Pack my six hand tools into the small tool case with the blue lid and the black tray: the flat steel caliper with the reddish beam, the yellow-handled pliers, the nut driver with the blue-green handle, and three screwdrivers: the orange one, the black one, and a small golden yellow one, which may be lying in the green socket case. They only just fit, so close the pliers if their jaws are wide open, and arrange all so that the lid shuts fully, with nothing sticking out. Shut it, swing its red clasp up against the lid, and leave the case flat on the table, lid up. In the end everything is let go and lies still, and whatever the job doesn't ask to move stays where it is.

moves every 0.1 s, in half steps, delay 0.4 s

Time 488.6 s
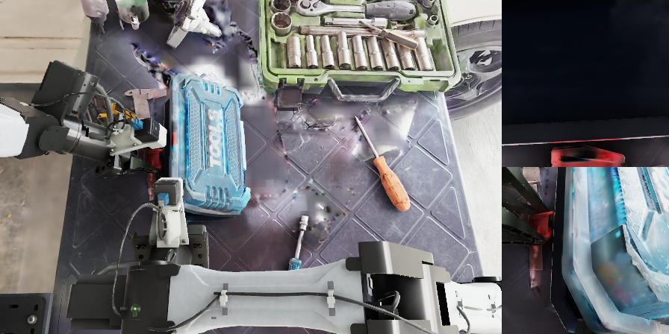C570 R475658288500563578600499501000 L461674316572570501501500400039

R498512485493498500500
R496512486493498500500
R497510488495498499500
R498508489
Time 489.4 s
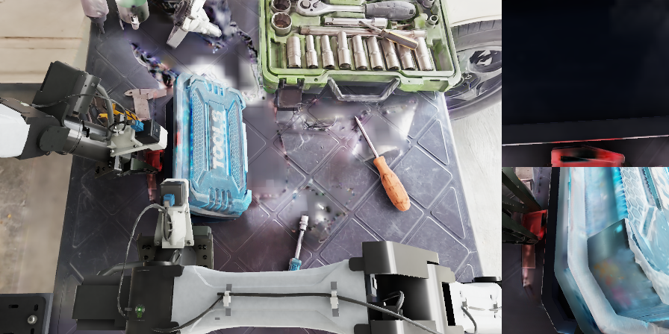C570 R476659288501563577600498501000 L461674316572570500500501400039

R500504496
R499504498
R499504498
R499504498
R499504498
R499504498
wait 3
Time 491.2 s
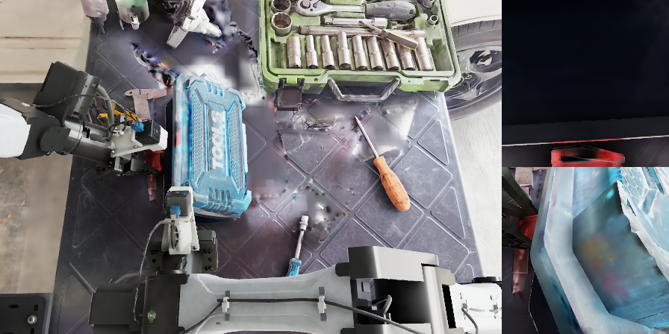C570 R477663290497548588600500503000 L461674315572570500500500400039

R554402513517502509500 L498502504
R561414513515502505500 L498502504
R565432513513502506500 L498504504
R570446513512502505500 L498502504
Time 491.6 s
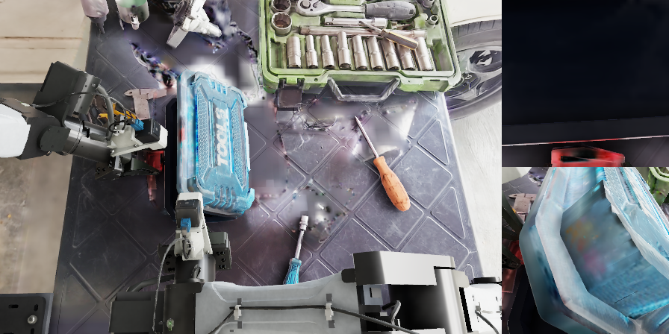C570 R484657291497539592600495505000 L461674315573569499501498400039

R570460513509502504500 L497502502
R567466512509502504500 L497502502
R563472512509502504500 L498502504
R555476512509502504500 L497502502
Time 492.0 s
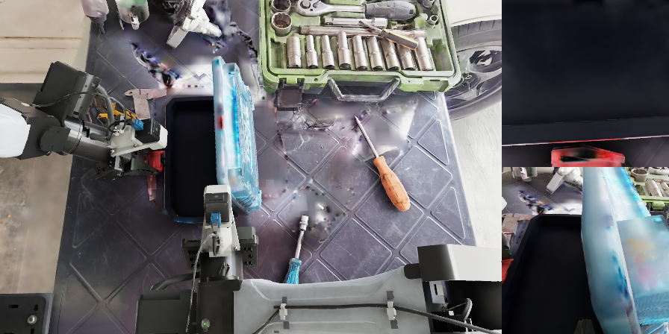C570 R493650291497537593600496505000 L461674315573569499501498400039

R544482512508502502500
R532488512507502500500
R519488510505502501500
R512486509505502501500
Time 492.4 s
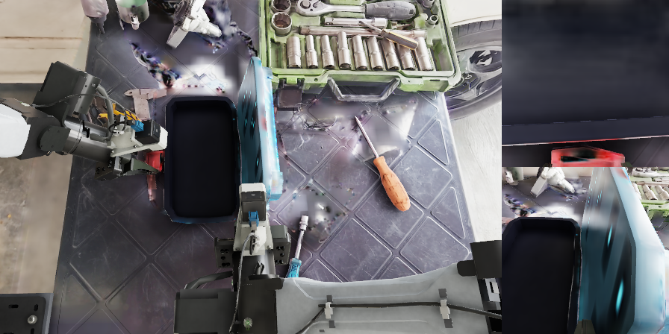C570 R504648292496536593600497505000 L461674315571570500499501400039

R508484509505502501500
R508484509
R508484509
R508484509
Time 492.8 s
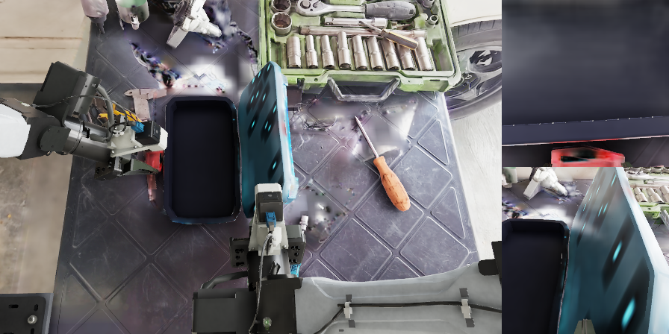C570 R507649292496535594600497505000 L461674315571570500499501400039

R507486508
R506492506
R502496503
hold
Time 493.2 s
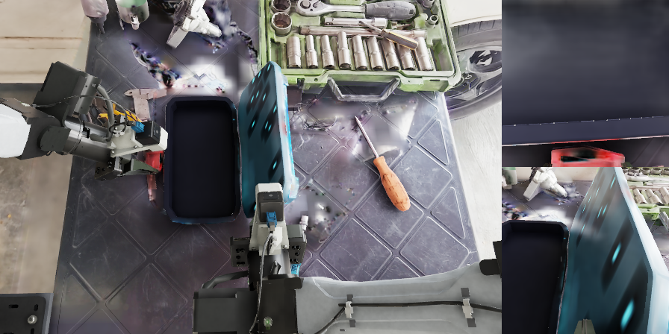C570 R507648292496534594600497505000 L461674315571570500499501400039

hold
hold
hold
L500500500498498501514
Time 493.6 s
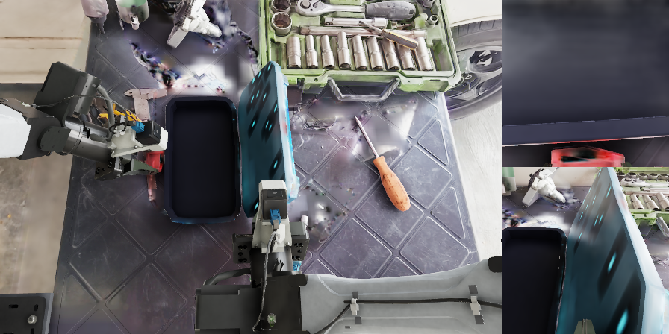C570 R508647293497533594600497504000 L461674315571570500500500400039

L500500500498500501514
L501498502500500500512
L503496510509504499500
L503496510511504498500
L502496511511504498500
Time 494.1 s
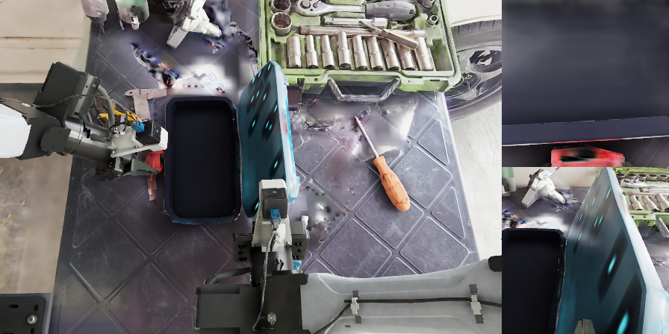C570 R508646293497532595600497504000 L460675314571570498502495400051

R496498486497498502500 L493490508509504499500
R497494474494498501500 L484484505507504500500
R490484450488498503500 L470468504505504501500
R475476429481498511500 L458454508506502499500
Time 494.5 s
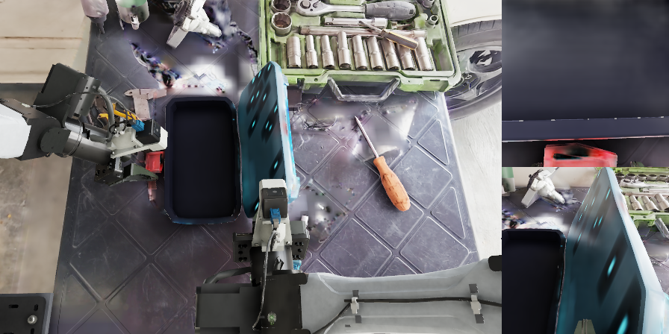C570 R508646293497532595600497504000 L461675314571570499503495400052

R475472417472498519500 L452446514499494503500
R492482417464500518500 L453442518494488506500
R530488439454500513500 L462446531483470514500
R556480454448500514500 L470450540475456524500
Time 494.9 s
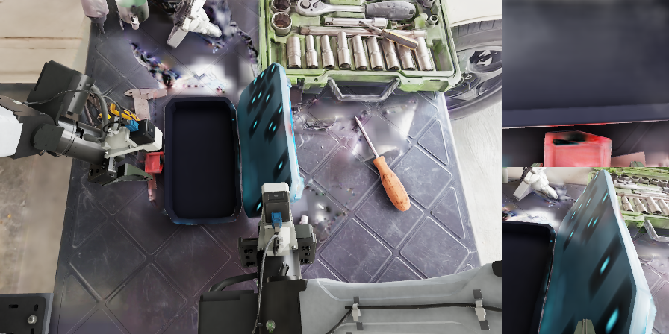C570 R510643288499535594599489506000 L456671313570571497502494400052

R587482478446496506500 L474466543465440532500
R605498490446490494500 L472478544462430538500
R609516504445486485500 L472484539463424540500
R605522511446484483500 L472484539464420542500
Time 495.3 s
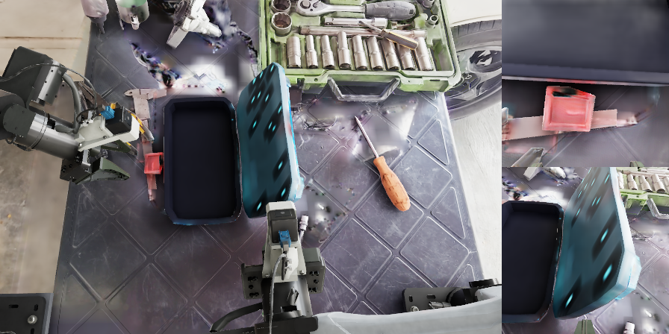C570 R512639280496548587600495507000 L450665312567574494511483402052

R598532518444480479500 L474486536464418542500
R591540522443476477500 L474486538467414542500
R582552527441470478500 L474492538472412544500
R574560529441466478500 L472498535472410544500
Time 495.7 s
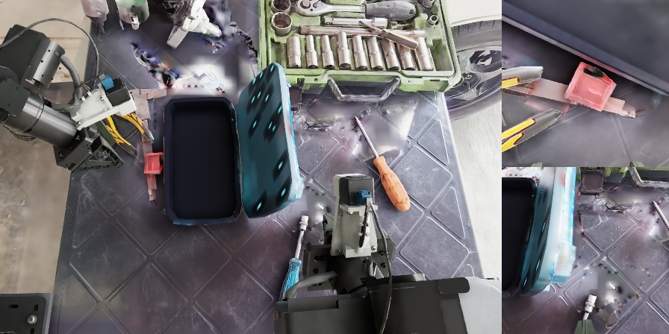C570 R530635282492569572600502509000 L445662314554584495544466417052

R566564531440462479500 L469502534475408544500
R559564531437458483500 L467502535478406545500
R554562534438456489500 L468500537483404547500
R550562536439456494500 L468498537487404546500
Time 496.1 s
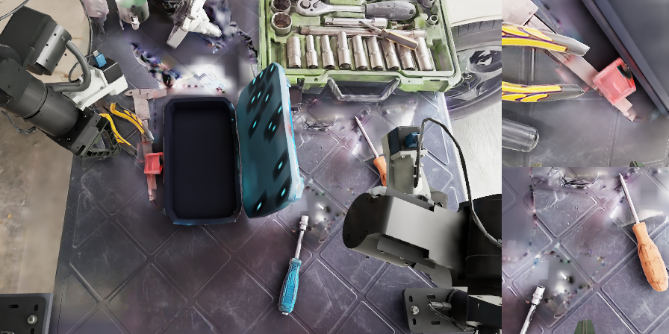C570 R548639291496585553600499508000 L442658316539592497578465448052

R539552535444458500500 L470498536494410545500
R529536539452462505500 L469500534499418542500
R511518535467466510500 L474502531502436536500
R501510530476474511500 L478502529505450529500
